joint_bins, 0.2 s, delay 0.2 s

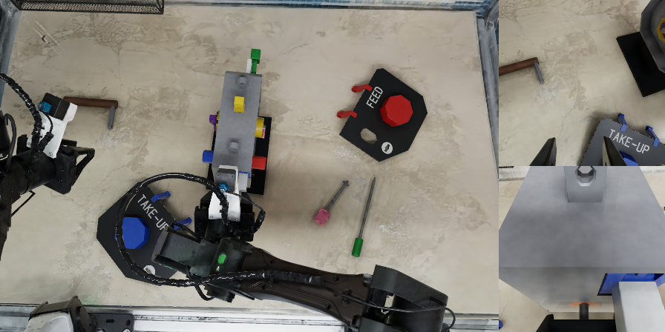R joints 72 106 73 -36 58 64, 254 23 147, 86 -8 -50, -8 -100 2, 45. L joints 11 67 60 -50 27 25, 301 287 212, 56 -35 -75, -41 -91 12, 33. Camera 33 -11 1002, 30 0 -95, 3 -100 1

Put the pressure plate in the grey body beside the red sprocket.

128 128 128 128 128 128 3 128 128 128 128 128 128 89
